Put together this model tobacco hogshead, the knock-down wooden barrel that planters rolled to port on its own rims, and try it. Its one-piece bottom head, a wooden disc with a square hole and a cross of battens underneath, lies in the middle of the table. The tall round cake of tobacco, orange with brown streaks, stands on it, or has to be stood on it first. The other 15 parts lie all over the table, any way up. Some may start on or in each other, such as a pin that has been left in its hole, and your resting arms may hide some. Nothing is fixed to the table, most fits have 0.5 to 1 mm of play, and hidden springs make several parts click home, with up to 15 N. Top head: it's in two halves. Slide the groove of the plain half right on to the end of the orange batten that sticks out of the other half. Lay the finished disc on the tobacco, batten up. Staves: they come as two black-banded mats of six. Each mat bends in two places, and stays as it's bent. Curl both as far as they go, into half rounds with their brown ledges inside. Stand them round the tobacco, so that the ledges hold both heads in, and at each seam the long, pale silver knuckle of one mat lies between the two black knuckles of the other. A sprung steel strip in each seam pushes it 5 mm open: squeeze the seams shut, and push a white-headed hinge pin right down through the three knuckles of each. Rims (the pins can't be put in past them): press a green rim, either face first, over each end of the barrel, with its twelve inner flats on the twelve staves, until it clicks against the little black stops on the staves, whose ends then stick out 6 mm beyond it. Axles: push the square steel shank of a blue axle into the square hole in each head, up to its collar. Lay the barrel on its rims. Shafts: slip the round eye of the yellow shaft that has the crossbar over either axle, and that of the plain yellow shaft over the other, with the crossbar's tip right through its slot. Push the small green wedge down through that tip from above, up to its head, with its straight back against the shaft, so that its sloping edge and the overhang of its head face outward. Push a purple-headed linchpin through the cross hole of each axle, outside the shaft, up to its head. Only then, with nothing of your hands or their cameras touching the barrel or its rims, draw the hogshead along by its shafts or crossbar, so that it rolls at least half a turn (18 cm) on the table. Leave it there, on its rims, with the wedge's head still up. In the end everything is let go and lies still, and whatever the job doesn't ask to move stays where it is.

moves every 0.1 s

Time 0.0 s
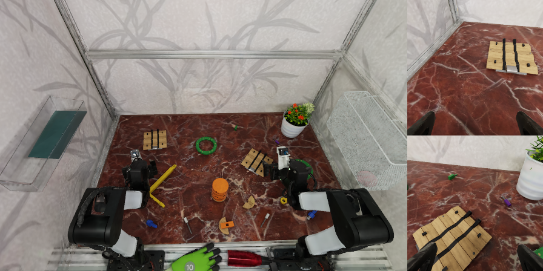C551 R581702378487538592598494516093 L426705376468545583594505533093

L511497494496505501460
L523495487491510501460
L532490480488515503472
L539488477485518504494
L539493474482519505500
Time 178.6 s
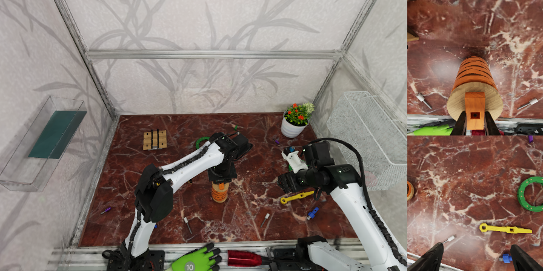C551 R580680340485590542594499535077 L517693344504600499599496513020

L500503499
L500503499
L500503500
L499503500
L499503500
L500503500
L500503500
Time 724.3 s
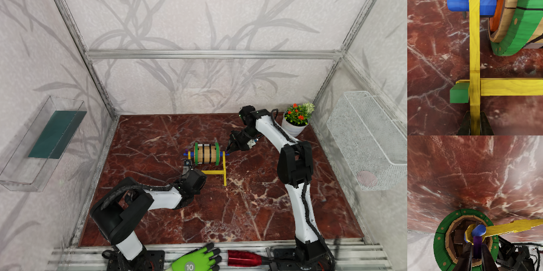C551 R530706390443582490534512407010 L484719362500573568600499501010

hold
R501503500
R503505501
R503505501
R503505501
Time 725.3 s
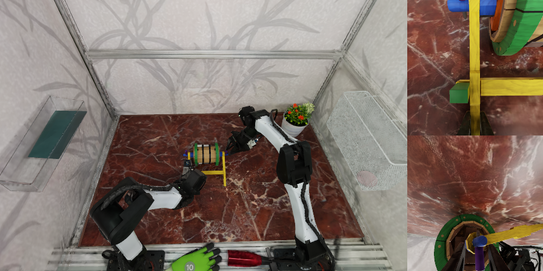C551 R531708390446583490534511407026 L483719361499574568600500501010

R499496498
R499496498
R499496498
R507487499502499501500
R516478499503498501500
R523471497509493500500
R526465494515489499500
R525462488521485497500
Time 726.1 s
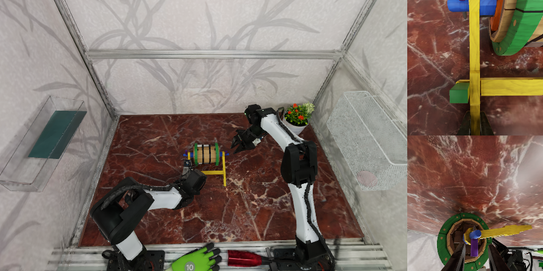C551 R538703390446584493540517410026 L483719361499573568600500501010

R524466484522483496500
R521474484522483495500
R519483489521484495500
R517489491518486495500
R511492497514490497500
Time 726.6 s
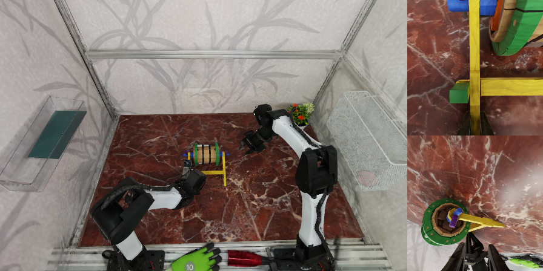C551 R545696382451587500557532424026 L483719361500573568600500501010

R509492499512492497500
R509492498511494497500
R509492496510494497500
R509490496510495498500
R508490498511495498500
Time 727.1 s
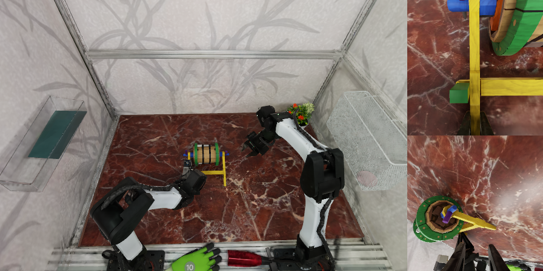C551 R547695379453588503563536431026 L483719361500573568600500501010

R508491497510495498500
R507492498509495498500
R505492501508497499500
R504493502506498499500
R503494502505499499500
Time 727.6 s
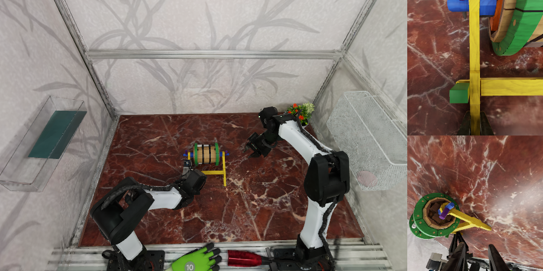C551 R549695378454589506567539436026 L484719361500573568600500501010

R502494502504499500500
R502494502504500500500
R502494502504500500500
R501494502503500500500
R501496502
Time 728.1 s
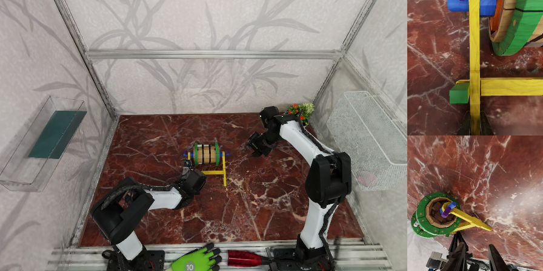C551 R549693378454589508567540438026 L484719361500573568600500501010

R501499502
hold
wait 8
R504495491505495498500 L500493494494499499507
R509490483510489497500 L499487487487499499500
R516488475514484494500 L500486476486500499500
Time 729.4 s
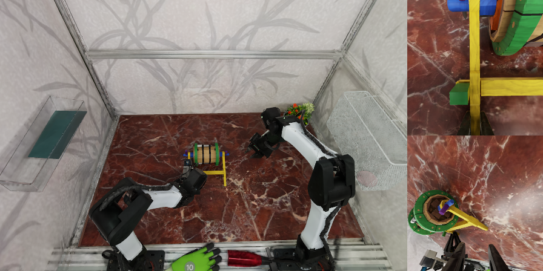C551 R551692375455589510571542444026 L484718360499576565600500501010

R520487474517482493500 L501488465487501499500
R522491476518481491500 L500493459491500499500
R522496477518481489500 L499496458494499499500
R522497478517481488500 L498498459496499499500
R523497478517481487500 L498499459
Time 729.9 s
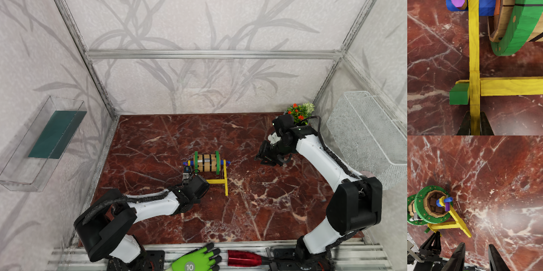C551 R559687364461590520585543471026 L484716347500581558600499500010

R524496478516480487500 L498498461
R524496478516480486500 L497499461
R523497478515480486500 L497499462
R523498477514480485500 L496499462
R524498476513480484500 L496499462
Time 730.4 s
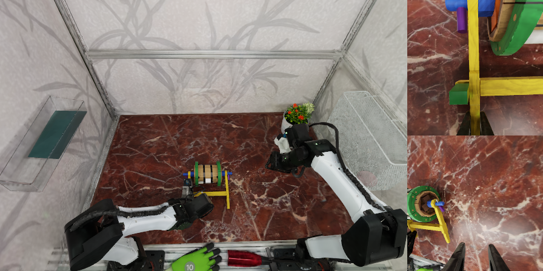C551 R568683355469590531595532500026 L485716333501582558600499500010

R524498476512480483500 L495498462
R524499474511481483500 L495498462
R525501472509481482500 L494498463
R524502473507482482500 L493499465499497500500
R521503476505484483500 L491498470499497500500
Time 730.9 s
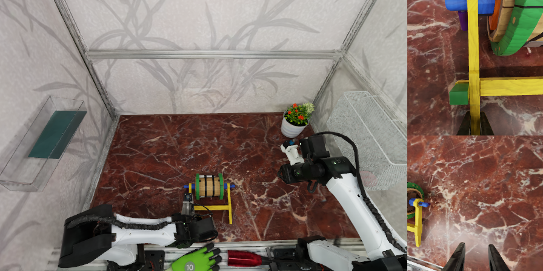C551 R577679345479588542596511526026 L486716318502582557600499498010

R517505481503487486500 L491498476500496500500
R511507487500491491500 L491500481500496501500
R506509493498495494500 L491502485500497502500
R502509497497497497500 L490503489500497502500
R501509498497499498500 L490504490500497503500
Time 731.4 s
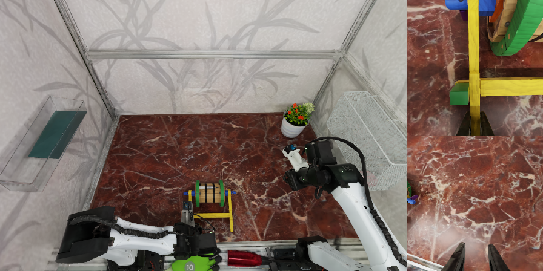C551 R580678342483588544594501535026 L487717312504582557600496499010

R500509498496500499500 L490505491500497504500
R500509498496500499500 L489505493500498504500
R500508498497500500500 L489506496500498504500
R500506498 L490507497500499504500
R500502499 L489508498500499504500
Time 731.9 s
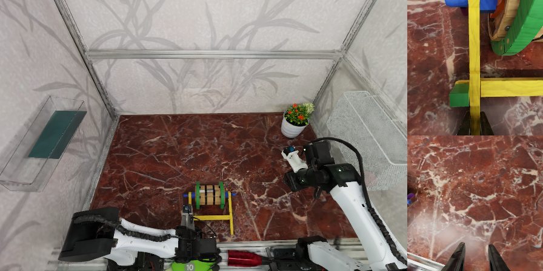C551 R581680341484590541594501535026 L487718310504582558600495500010

L489507498500499505500
L489505498499499504500
L489504498499499504500
L489504498499499504500
L489503498499499505500
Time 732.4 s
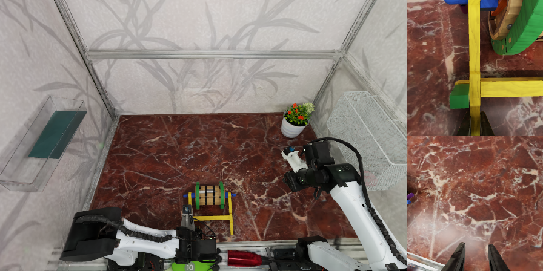C551 R581680341484590541594501535026 L487719310504581558600495500010

L490503498499499504500
L490503498499499504500
L491502498499499504500
L491502499499499504500
L493502499499499503500
